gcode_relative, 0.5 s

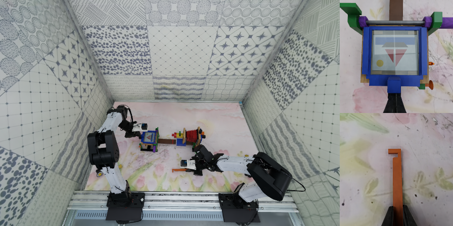R 164 -43 14, -1 61 -80, 100 2 0, 12. L 351 270 108, -1 -47 -88, -100 3 -1, 0. Camera -95 65 906, 62 1 -78, 1 -100 0

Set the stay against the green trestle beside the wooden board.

T1 G91 G1 X55.4 Y43.8 Z68.7 A9.0 B-20.3 C-0.8 S0.0
T2 G91 G1 X4.8 Y-38.5 Z83.9 A-7.3 B5.6 C13.7 S0.0
